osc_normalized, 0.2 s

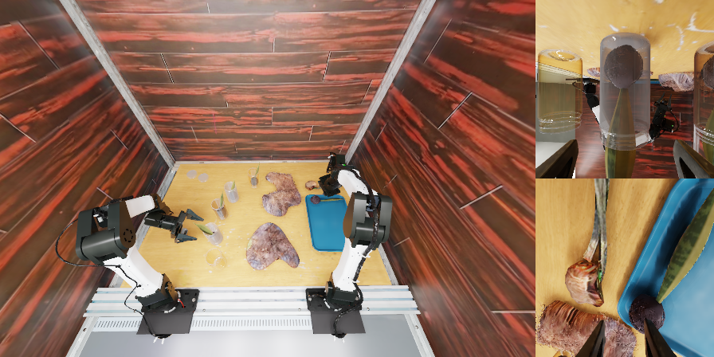R 457 -353 89, 33 8 -94, -88 -33 -33, 35. L 244 241 110, -7 -90 -42, 100 -8 0, 83. Camera -46 -66 797, 64 0 -77, -1 -100 -1

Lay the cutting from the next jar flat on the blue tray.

[0.061, 0.316, 0.026, -0.163, -0.082, 0.252, -0.23, 0.000, 0.000, 0.000, 0.000, 0.000, 0.000, -0.82]
